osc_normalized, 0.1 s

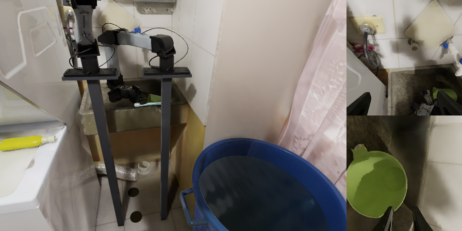R 288 -67 -5, 50 -79 -35, 18 -30 93, 29. L 276 197 480, 85 -1 -53, 0 -100 2, 92. Camera -805 -38 550, 83 -16 -54, -17 -99 4

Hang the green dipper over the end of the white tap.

[-0.001, -0.012, -0.009, -0.006, -0.017, 0.003, 0.34, 0.000, 0.000, 0.000, 0.000, 0.000, 0.000, -1.00]
